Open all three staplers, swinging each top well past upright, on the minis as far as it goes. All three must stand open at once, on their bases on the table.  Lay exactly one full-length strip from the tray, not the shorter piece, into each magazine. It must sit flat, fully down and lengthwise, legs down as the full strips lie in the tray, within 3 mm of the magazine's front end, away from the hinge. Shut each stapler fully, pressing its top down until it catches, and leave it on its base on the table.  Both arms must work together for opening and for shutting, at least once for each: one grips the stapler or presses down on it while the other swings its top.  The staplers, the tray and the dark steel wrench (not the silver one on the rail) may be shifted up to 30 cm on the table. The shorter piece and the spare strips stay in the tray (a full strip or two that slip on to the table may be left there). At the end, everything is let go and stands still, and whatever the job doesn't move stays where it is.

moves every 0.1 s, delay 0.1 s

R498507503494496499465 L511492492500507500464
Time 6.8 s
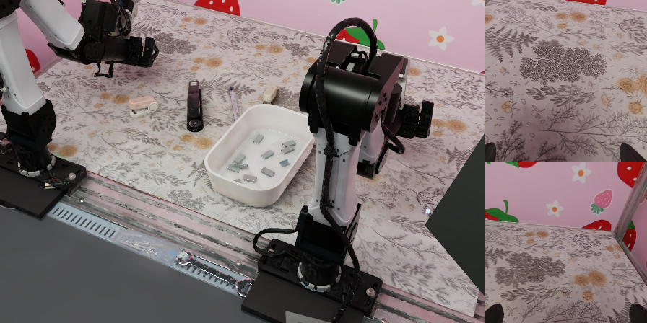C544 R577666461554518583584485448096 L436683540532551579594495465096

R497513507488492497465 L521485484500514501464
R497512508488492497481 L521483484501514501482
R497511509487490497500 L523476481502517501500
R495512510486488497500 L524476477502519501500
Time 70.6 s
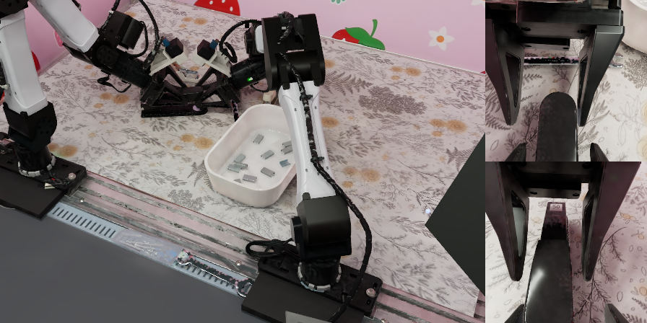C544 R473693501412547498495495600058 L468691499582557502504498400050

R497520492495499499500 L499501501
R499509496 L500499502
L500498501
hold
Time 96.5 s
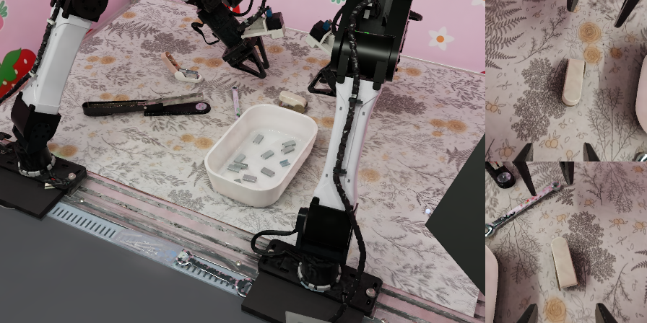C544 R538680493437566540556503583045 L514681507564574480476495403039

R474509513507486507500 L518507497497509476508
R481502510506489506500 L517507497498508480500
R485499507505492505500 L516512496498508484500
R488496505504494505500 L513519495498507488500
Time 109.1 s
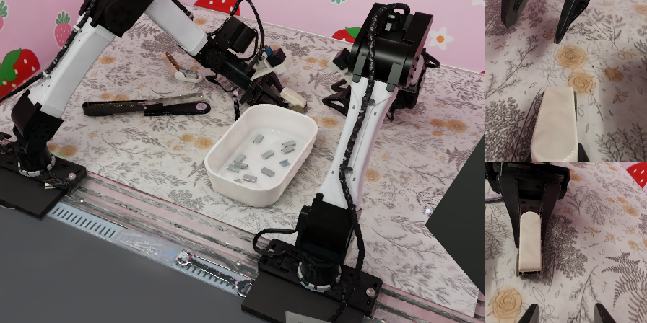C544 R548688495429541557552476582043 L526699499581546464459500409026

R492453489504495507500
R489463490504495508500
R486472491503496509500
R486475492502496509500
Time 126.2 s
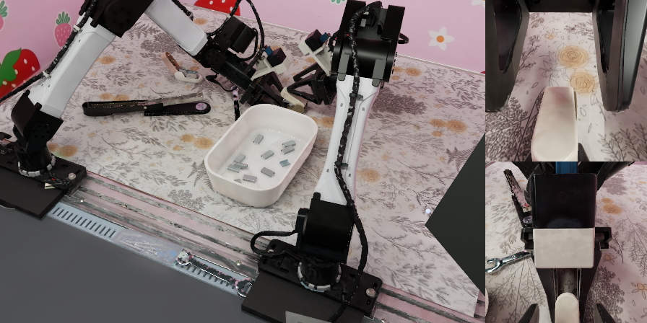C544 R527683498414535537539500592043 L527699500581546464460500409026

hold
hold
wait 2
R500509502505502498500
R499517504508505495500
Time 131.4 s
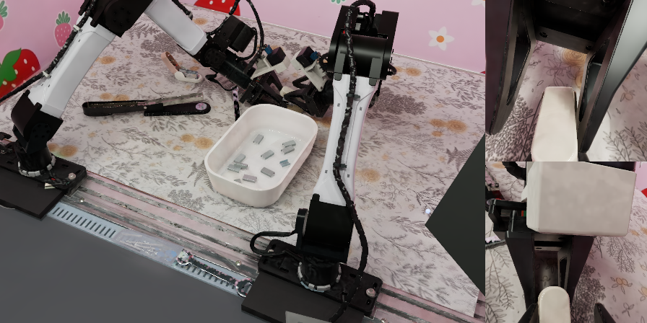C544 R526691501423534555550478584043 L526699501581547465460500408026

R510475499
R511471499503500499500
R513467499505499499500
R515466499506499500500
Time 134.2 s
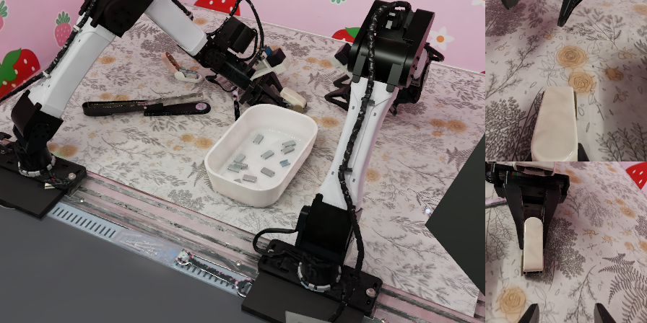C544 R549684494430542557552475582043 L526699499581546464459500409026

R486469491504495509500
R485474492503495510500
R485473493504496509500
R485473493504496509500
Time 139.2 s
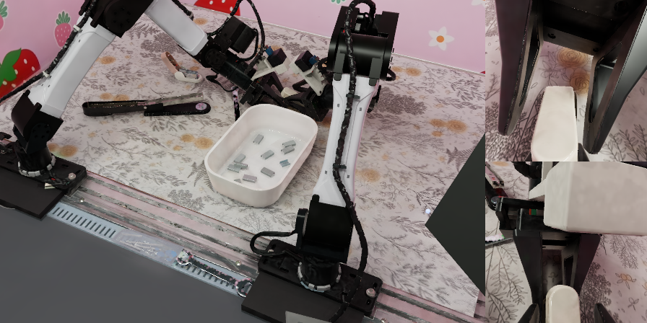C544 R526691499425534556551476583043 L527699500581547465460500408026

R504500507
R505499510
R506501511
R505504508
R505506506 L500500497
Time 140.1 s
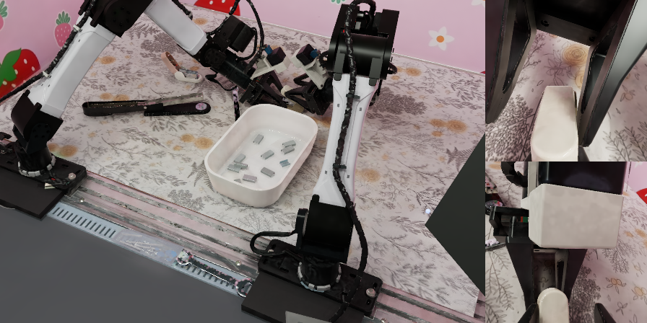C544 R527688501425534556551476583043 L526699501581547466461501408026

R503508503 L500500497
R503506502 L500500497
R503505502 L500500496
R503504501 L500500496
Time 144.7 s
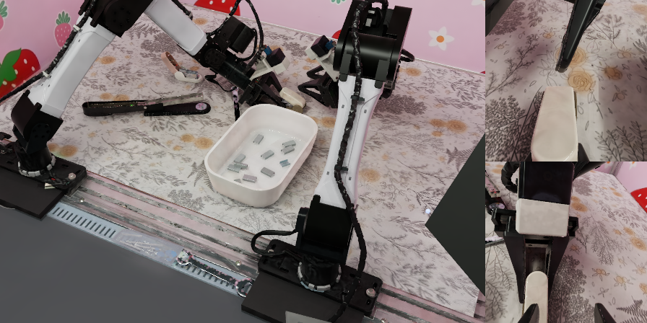C544 R534683500424534556551477583043 L526699500581546463459499409026

L501500503
L501500502
hold
hold
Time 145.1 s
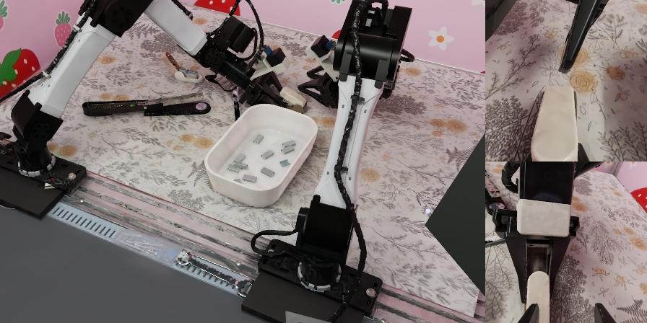C544 R534683500424534556551477583043 L526699500581546464460500409026

hold
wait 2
R491504497
R481509494
R477517495
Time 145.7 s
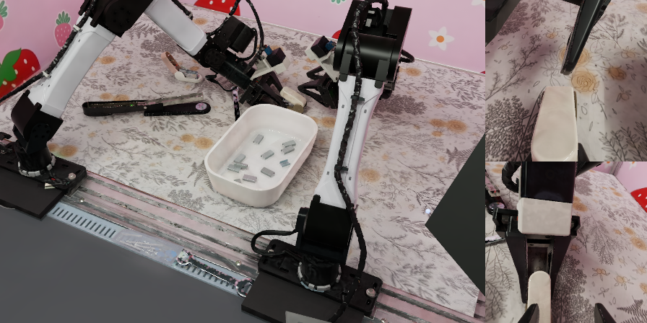C544 R533684499424534556551477583043 L526699500581546465460500408026

R479517501
R490510507503502498500
R496511508502503498500
R498513507501504497500
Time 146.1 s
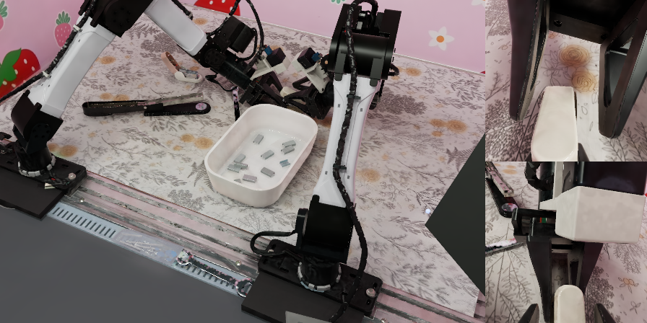C544 R526689497422532554549478584043 L526699500581546465460500408026

R498510506501503497500
R498508504500503497500
R500505504500503497500
R502504503500503497500
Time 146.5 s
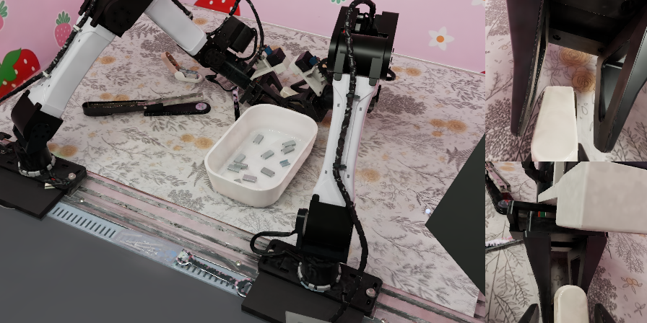C544 R525691498422532554549477584043 L526699500581546465460500408026

R501504503500503497500
R501504502500503498500
R501503502
R501501502
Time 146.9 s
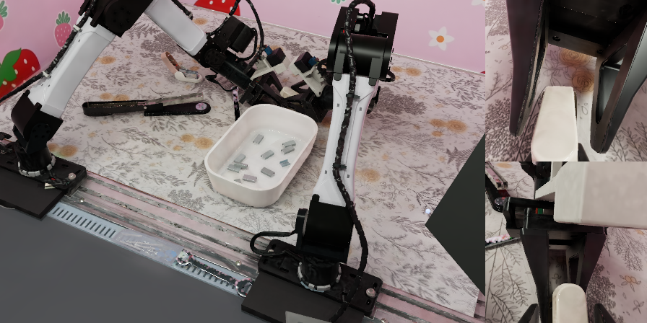C544 R525691499424533555550477583043 L526699500581546465460500408026

R503499506
R504498507
R504498509
R505496510
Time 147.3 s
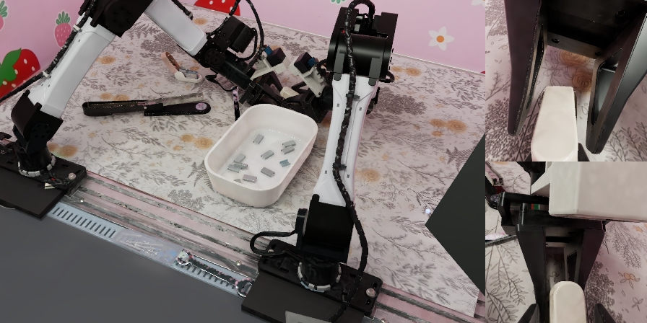C544 R525692499425534556551476583043 L526699500581546465460500408026

R505496511
R505497510
R506498510
R506497509
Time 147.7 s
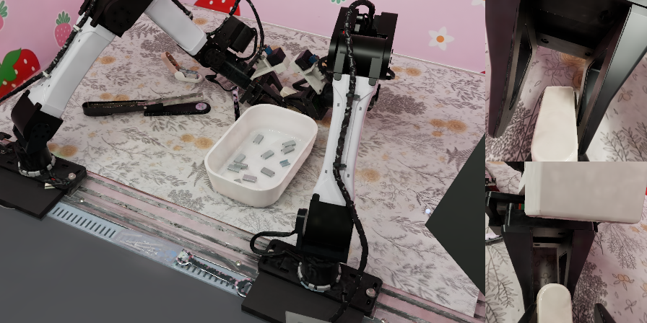C544 R526692502424534556551477583043 L526699501581547465461500408026

R506496508
R505496506 L499500498
R505496506 L499500498
R505496506 L499500497
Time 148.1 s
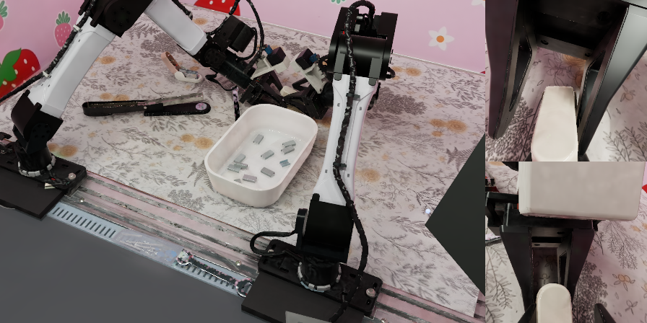C544 R526692502424534555551478583043 L526699501582547466461501408026

R505496506 L499500497
R504496506502500498500 L499500497
R503496505503500498500 L500500497
R504496504503500498500 L500500497
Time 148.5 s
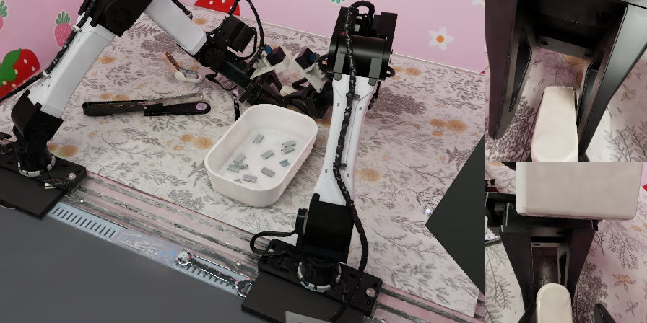C544 R526692503423534555551479584043 L526699501582547466461501408026

R503496504503500498500 L500500496
R503496504503500498500 L500500496
R503496504503501499500 L500500496
R503496503503501499500 L500500496
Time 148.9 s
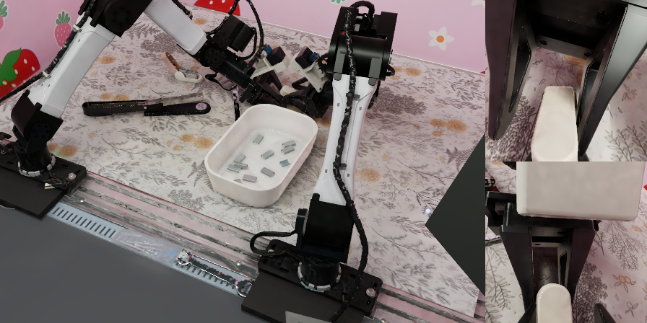C544 R526692503423534554550479584043 L526699501582547466461501408027

R503496503503501499500 L500500496
R503496503503501499500 L500500496
R503497503503501499500 L500500496
R504493504 L500500496
R505490505 L500500496
R506487505 L500500496
R507483504 L500500496
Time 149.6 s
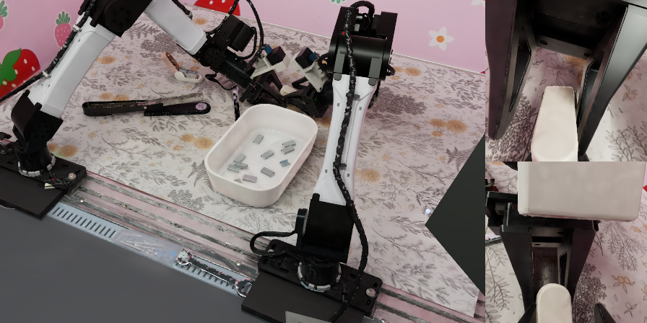C544 R526692503423534554550478584043 L526699502582547466461501408027

R508482503 L499501496
R509480502 L499501496
R510478502 L499501496
R512476501 L499501496
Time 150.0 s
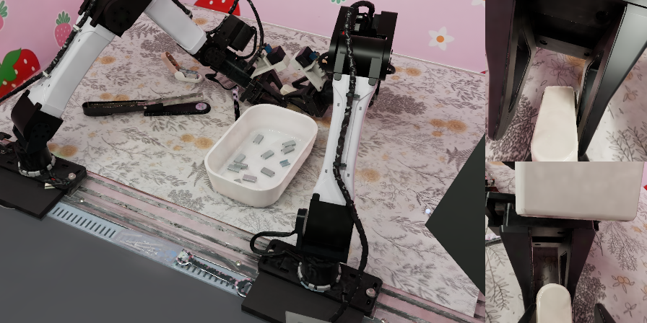C544 R526692503423535554550479584043 L527698502582547466461501408027

R513475501503501499500 L499501496
R515473500504501499500 L499501497
R514473501504501499500 L498501498
R514473502505502499500 L498501498
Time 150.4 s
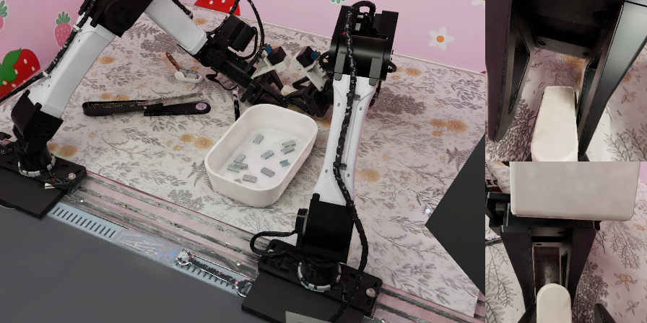C544 R527692502423536552549481585043 L527698501582546466461501408027

R513474503505502499500 L497502499
R513474504506502499500 L497502500
R513474504506502499500 L496503500
R512474504506502499500 L497502500
R513474504506502499500 L497502500
R513474504506502499500 L497502500
R513472503509503500500 L496502500
R514470503512503502500 L496502500
R515469503512503502500 L496502500
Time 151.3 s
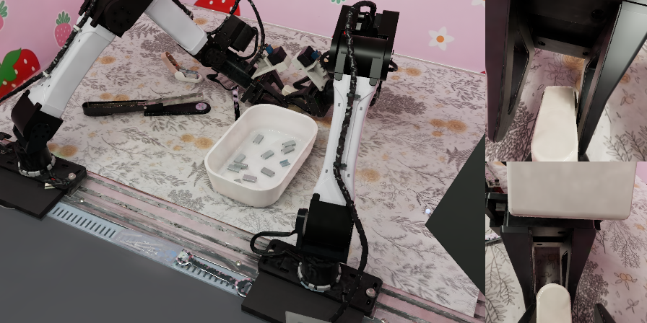C544 R527691502423535553549481585043 L527698501582546466461502408027

R515468502511502503500 L496503499
R515468502510502502500 L496504499498501502490
R515468501509501502500 L495505498497501503490
R514471501508502501500 L494506498497501503490
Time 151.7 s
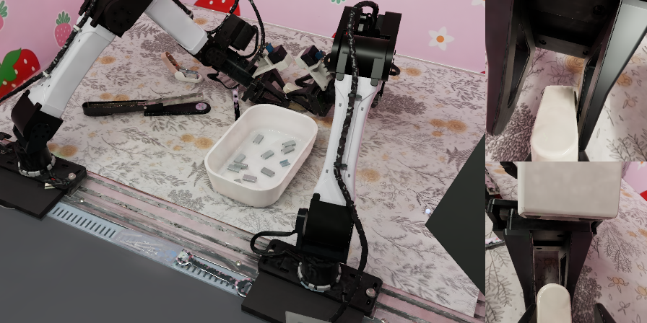C544 R528689502421530554550478584043 L528697501582545466461503408027

R512475502506502500500 L494506498497501503490
R511476503506503499500 L494506498498500502490
R511477503506503499500 L494506498498501502490
R511477503505503499500 L494506498498501502490
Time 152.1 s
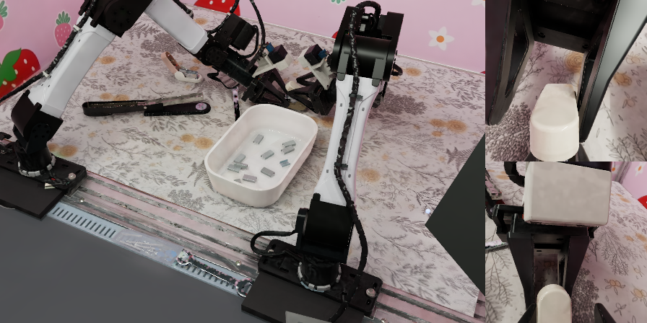C544 R528688502420528554549478584043 L528697501582546466461502408027

R511478502505503499500 L494506497498501502490
R510478502505503499500 L494506497498501502490
R510478502505503499500 L494506497498501502490
R512476501506503500500 L494506497498501502490
R514474501506502501500 L494506497498501502490
R516472500507502502500 L495506497498501502490
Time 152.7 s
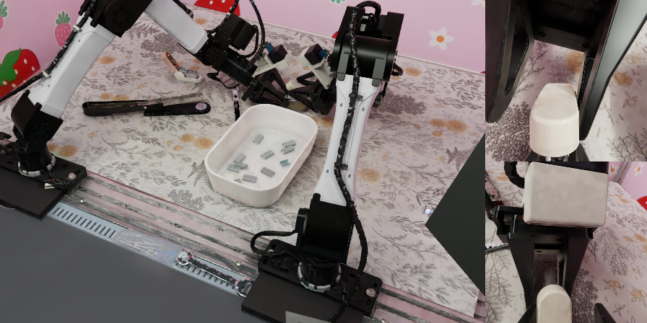C544 R529688502420527554550478584043 L528697501582546466461503408026

R518471499507502502500 L495506497498501502490
R519471499507502502500 L495506497498501502490
R520472498507502501500 L495506497498501502490
R517474500506502500500 L495506497498501502490
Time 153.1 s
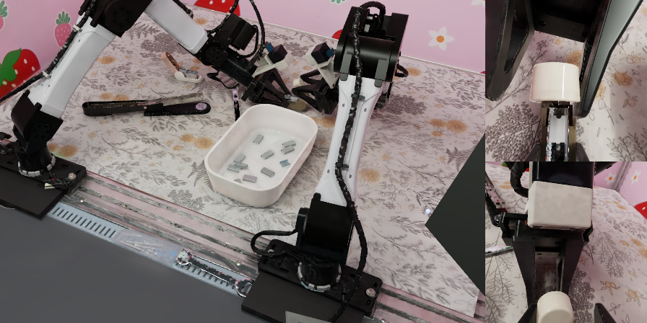C544 R531685501419522554550479584043 L528697501582546466461503408027

R517475500506502499500 L495506497498501502490
R516476500505502498500 L495506497498501502490
R516476500505502498500 L495506497498501502490
R517476500504502497500 L495506497498501502490
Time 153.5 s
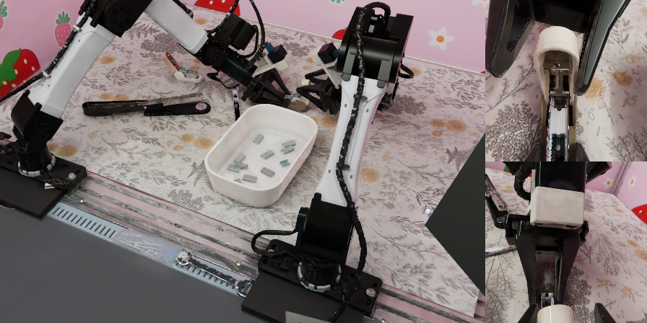C544 R533684500418520554550479584043 L528697501582546466461502408027

R518477500504502496500 L495506497498501502490
R516477501504502496500 L495506497
R514477501504502497500 L495506496
R511477502504502497500 L496506496
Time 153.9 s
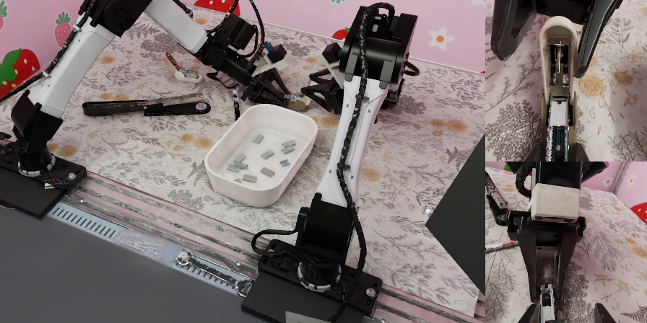C544 R536684499418521553550479584043 L527697502582546466461502408027

R510477502504502498500 L496506496
R509477503504502498500 L496506496
R509477503504502498500 L496506496
R509477502504502498500 L496505496
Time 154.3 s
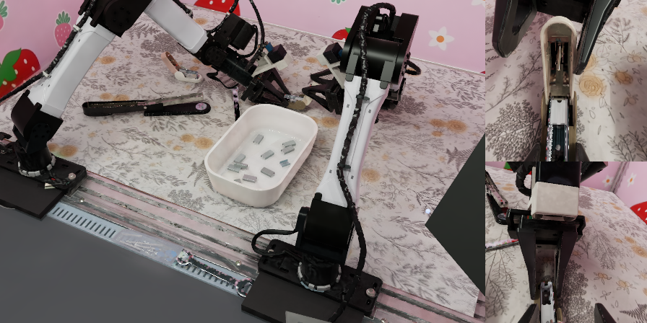C544 R536684499418521553549479584043 L527697502582546466461502408027

R509477502505502498500 L496505496
R509477503504502498500 L496506496
R511478502504502497500 L496506496
R513478501503502496500 L496506496
R515479500503502495500 L496505496
R517479499503503495500 L496505496
R515480500503503495500 L496506496498501502490
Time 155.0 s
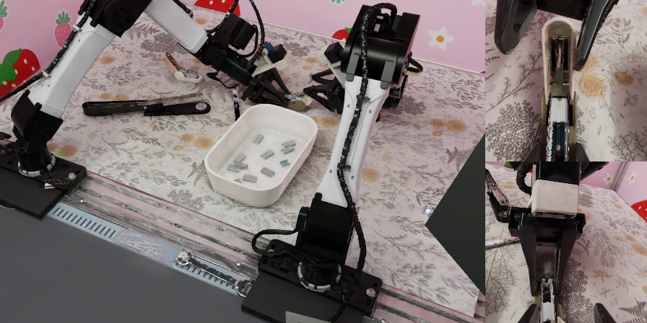C544 R537684499418523553549479585043 L527697502582546466461502408027

R513479501503502496500 L495506496498501502490
R510479497503502497500 L495506496
R508479492504503497500 L495506496
R506479487504503498500 L495506496498501502490
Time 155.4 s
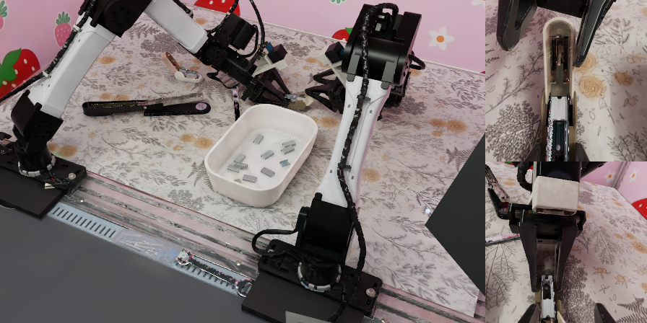C544 R538684498419525553548478585043 L528697502582546466461502408027

R504480483503503498500 L495506496498501502490
R510481484500503496500 L495507499
R514484486496503494500 L495507502499499503490
R516486487494503493500 L495507503
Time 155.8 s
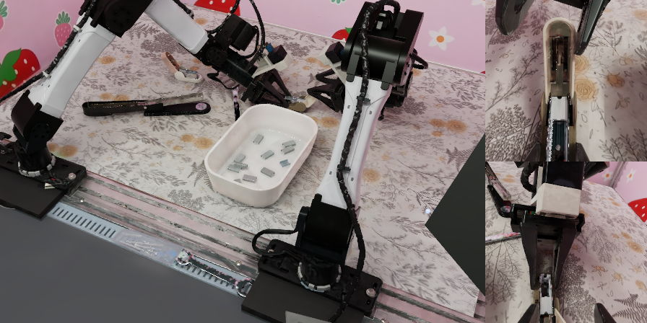C544 R539682495421527555549475583043 L527697500581545463459501409027

R520480488494503495500 L496506504
R523474487496502497500 L497505504
R519475488498502499500 L497504504
R506481486497500502500 L501499507502498499490
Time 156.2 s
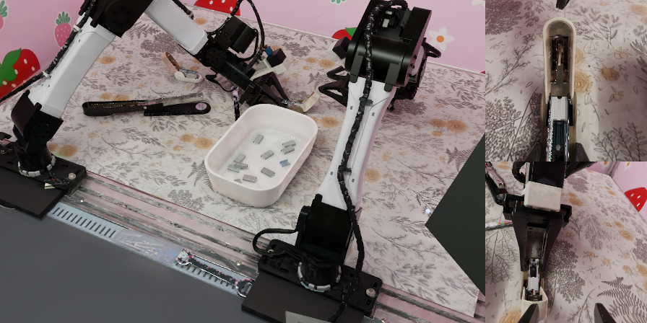C544 R547679495426534557550471582043 L526699498580547461458498409027

R489493482493498506500 L502499509502497499490
R482497483492497507500 L503499509502496499490
R483497485492497507500 L503499508502497499490
R483496485492498507500 L503499507502497499490
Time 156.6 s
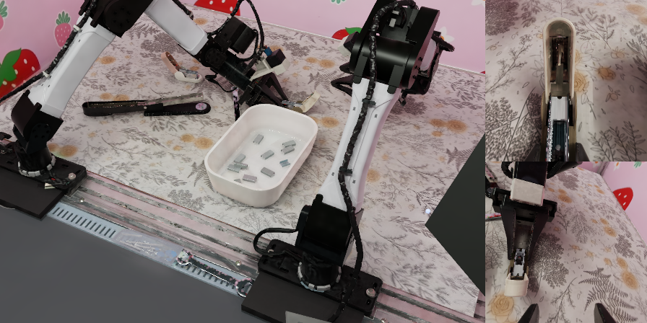C544 R551676495428535560550468580043 L526699498580546461457498410027

R484496486493498507500 L503499506502497499490
R487496488494498506500 L503499505502497499490
R492499492495499506500 L502499504
R495501494496499505500 L502499503
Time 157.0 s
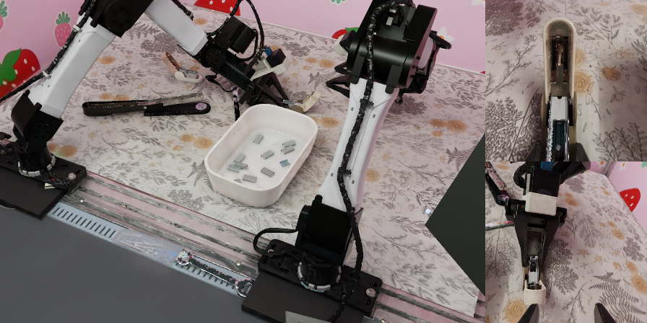C544 R548675492426536557550472582043 L526699499581546463459499409027

R497500497498500504500 L501499502
R498500498
hold
R501499501
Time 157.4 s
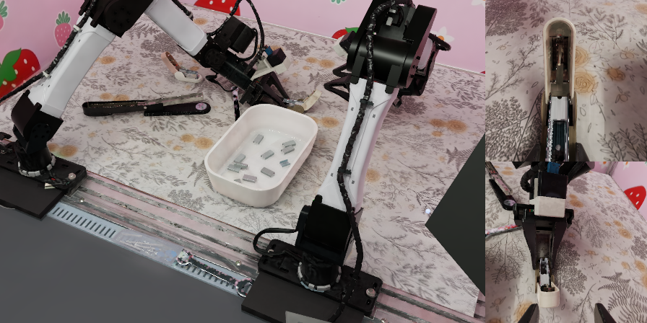C544 R546675491425535556551477583043 L527699500581546464460500408027

R501498502
R501499502
R502499502
R501499502
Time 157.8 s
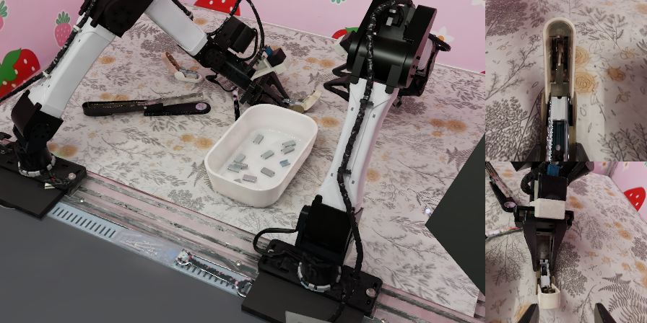C544 R546675491424534556551477583043 L527699500581547464460500408026

hold
hold
hold
hold
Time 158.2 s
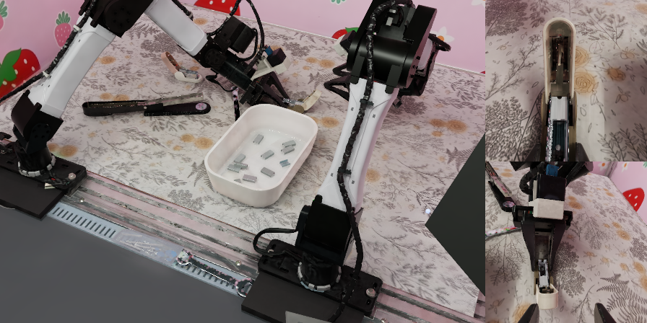C544 R547675491425534556551476583043 L527699500581547464460500408026

R499492497493504499482 L500499499499501500521
R498485494486508498482 L500500499499501500521
R498478490481513496491 L497493501499501500519
R499479487477516495500 L494486502
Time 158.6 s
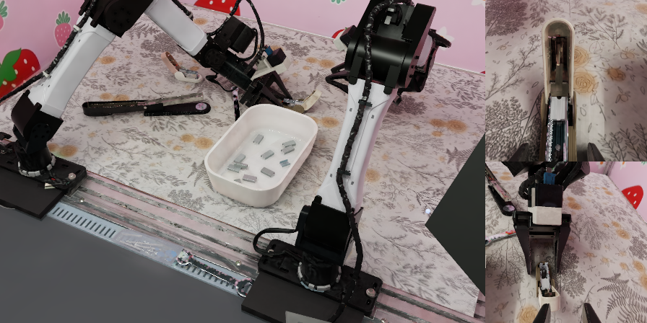C544 R546671491426536557554480582026 L527699500581547464460500408046

R500488486476517495500 L486474507500499501500
R501498486475518496500 L479462512
R502507488477516497500 L479459512501498500500
R501510489479515498500 L477455517502495499500
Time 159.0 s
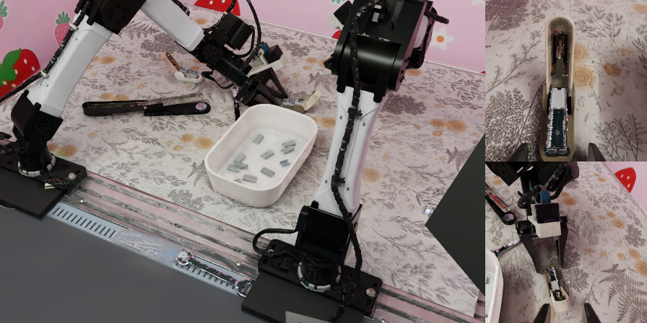C544 R544661488435547559564491577026 L523696502580548465461498408047

R501509491480515497500 L473458517501493500500
R501507490481515497500 L468461518500491502500
R502506493486512496500 L475469516500492502500
R502506493486512496500 L474470518501490503500
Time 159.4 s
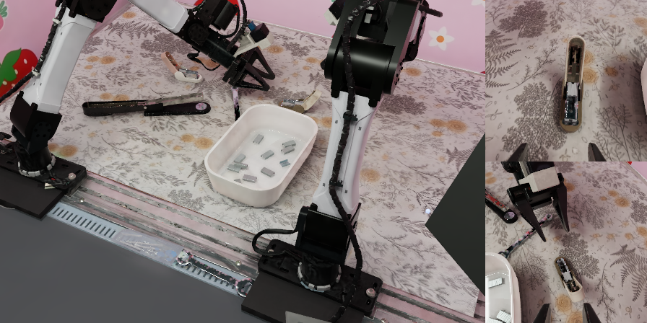C544 R542661485441556558572503569026 L516686508583548471467498405047

R501509493485513496500 L470472517500488504500
R499509492484515496500 L464471519500486505500
R501508493488512496500 L471473518501488503500
R502507493488513496500 L470472518501488502500
